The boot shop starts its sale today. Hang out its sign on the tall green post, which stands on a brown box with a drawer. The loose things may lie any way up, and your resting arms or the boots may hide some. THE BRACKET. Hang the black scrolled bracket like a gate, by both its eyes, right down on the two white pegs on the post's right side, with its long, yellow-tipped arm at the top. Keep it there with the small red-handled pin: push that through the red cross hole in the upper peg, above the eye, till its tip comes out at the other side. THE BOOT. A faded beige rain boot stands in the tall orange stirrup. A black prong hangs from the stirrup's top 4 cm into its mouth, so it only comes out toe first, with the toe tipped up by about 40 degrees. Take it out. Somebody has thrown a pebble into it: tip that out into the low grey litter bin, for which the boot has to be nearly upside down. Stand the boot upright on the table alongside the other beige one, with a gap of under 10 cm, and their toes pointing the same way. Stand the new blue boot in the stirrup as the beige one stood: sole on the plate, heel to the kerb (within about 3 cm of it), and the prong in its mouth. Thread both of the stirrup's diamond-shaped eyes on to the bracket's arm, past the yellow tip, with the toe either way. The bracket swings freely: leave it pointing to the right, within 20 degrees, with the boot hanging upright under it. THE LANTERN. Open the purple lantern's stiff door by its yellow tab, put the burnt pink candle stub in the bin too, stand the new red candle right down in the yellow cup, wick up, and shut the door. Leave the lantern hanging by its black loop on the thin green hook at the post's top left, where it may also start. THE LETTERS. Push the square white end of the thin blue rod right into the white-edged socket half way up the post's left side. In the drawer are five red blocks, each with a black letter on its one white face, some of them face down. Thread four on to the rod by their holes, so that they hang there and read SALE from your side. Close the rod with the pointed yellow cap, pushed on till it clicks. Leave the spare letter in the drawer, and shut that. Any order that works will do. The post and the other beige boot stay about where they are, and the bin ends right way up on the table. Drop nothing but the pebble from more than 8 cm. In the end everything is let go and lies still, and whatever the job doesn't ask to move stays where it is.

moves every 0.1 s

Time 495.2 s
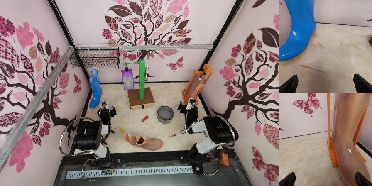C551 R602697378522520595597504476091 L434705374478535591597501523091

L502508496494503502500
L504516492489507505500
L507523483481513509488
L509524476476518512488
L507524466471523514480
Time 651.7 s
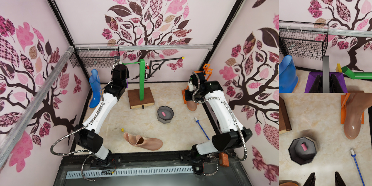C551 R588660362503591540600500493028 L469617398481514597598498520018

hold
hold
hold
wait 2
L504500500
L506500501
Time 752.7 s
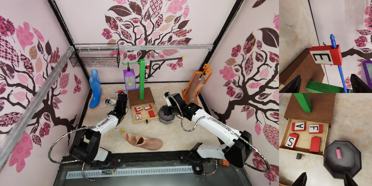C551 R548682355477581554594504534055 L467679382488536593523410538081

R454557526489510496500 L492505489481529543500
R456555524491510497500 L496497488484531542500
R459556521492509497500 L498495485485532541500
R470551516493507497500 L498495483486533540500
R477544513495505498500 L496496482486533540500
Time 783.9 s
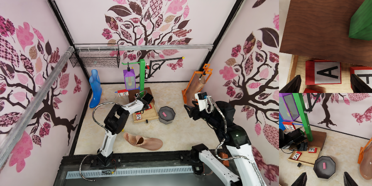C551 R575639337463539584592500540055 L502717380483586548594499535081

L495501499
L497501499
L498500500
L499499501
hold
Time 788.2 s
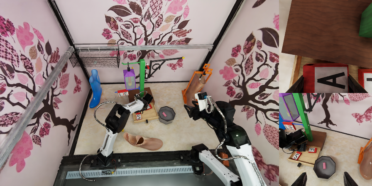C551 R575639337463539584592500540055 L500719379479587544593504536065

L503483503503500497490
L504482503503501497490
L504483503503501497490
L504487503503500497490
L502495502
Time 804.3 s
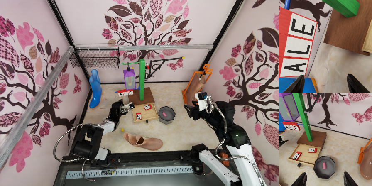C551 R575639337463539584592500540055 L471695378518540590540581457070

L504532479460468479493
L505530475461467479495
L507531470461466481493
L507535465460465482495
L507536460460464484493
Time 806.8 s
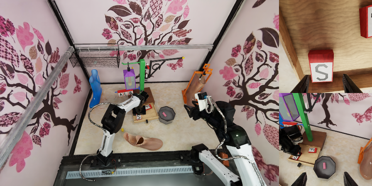C551 R575639337463539584592500540055 L502716360503600504600497509056

L492505489495499503500
L495502493497500502500
L497501496
hold
hold
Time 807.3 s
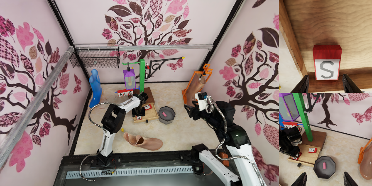C551 R575639337463539584592500540055 L501718358501600500600499509056

hold
L500498502
L500499501
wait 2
L501498502
L501498502
L501498501
L501498501
L501498501
L500498501
L500498501
L501498501
L502501500
L503503500
L502503500
L502503500
L502506500
L503509501
L502513500
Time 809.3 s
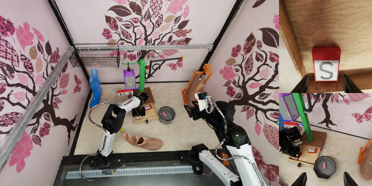C551 R575639337463539584592500540055 L501718358501600501600499509056

L502516499
L500518497
L500519496498501502500
L500517497
L500514497
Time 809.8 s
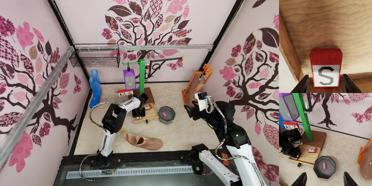C551 R575639337463539584592500540055 L501721358501600501600499509056

L500511498
L499510498
L499509498
L499509498
L499508498
L499506498
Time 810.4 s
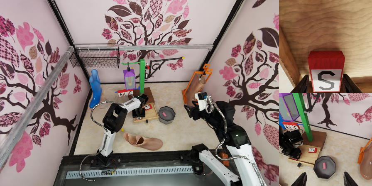C551 R575639337463539584592500540055 L501723357500600499600500509056

L500503499
hold
hold
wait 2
L499500500500500500460
L499500500500500500460
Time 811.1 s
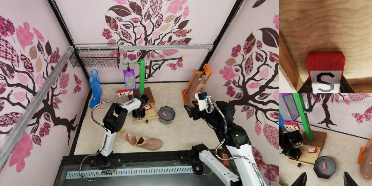C551 R575639337463539584592500540055 L501723357500600499600500508041

L499500500500500500460
L499499500500500500460
L499500500500500500460
L498497499
L497494497499500501490
L497489497
L497483497
L498478498
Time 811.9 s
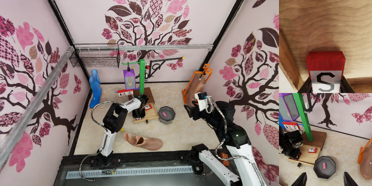C551 R575639337463539584592500540055 L501723356499600498600501508041

L499473500
L502471504
L504472506503500497490
L503477505503500498490
L502481504503500498490
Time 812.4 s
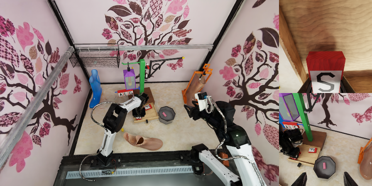C551 R575639337463539584592500540055 L501720356498600497600502508041

L502482504503500498490
L502482504504500497490
L502482505504500497490
L503482505504500497490
L503484504503500498490
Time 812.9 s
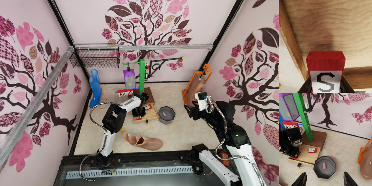C551 R575639337463539584592500540055 L501717357499600498600501508041

L502489503
L500496501
hold
hold
hold
L497497506504501498490
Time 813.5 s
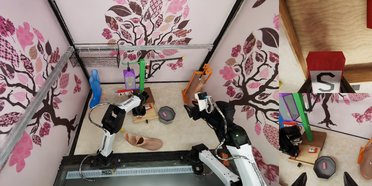C551 R575639337463539584592500540055 L502715358500600500600500508042

L494493513508502497490
L482482523516503495490
L470473534524502494490
L448469538531500496490
L435467539536499498490
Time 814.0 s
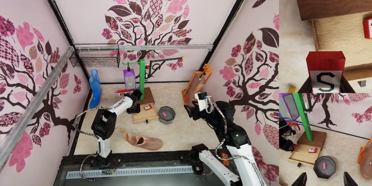C551 R575639337463539584592500540055 L489706363505598521600493506042

L427466536539497500490
L426463536541496501490
L428461545544494503490
L430459554546493505490
L436462559544493507490
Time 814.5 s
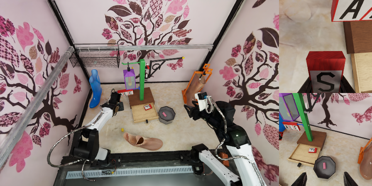C551 R575639337463539584592500540055 L457696371497579561599492514042

L441462560542493509490
L456462548537494508490
L466462536532495507490
L489473524521497505490
L505483516513498502490
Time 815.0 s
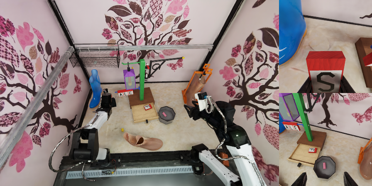C551 R575639337463539584592500540055 L442689382485557581598496521042

L513487513509500501490
L515491511507501500490
L509492511506500499490
L505492511506500498490
L503493511506499498490
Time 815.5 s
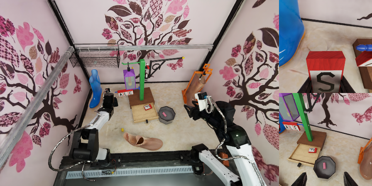C551 R575639337463539584592500540055 L445688383485555582598498520042

L503492511506499498490
L503492511506499498490
L503493511506500498490
L503493510505500498490
L502493508505500498490
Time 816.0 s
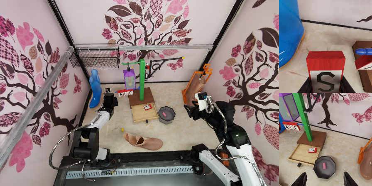C551 R575639337463539584592500540055 L445688384485553583598496520042

L502493506504500498490
L501495504
L501498502
hold
L501502499
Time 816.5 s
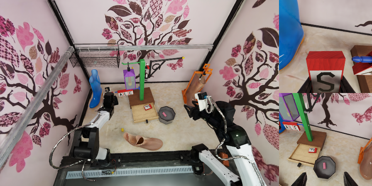C551 R575639337463539584592500540055 L445686386485550585598494520042

L501502499
L501502499
L501502499
L501502499
L500502499
L500502499
L500502499
L500502499
L499502499
L499502499
L500502499
L499502499
L500502499
hold
L501501500
L502501501
L504501501
L505499502
L505497502
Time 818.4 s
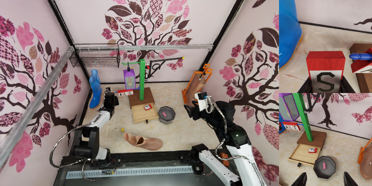C551 R575639337463539584592500540055 L447687386486552585598494519042

L503495503
L501495502
L499495502
L499495502
L499495502
L499495502
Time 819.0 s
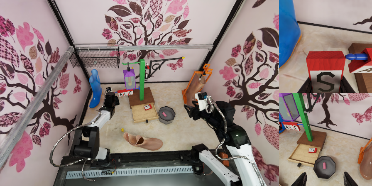C551 R575639337463539584592500540055 L448687386487552585598494519042

L498496501
L498498500
hold
hold
hold
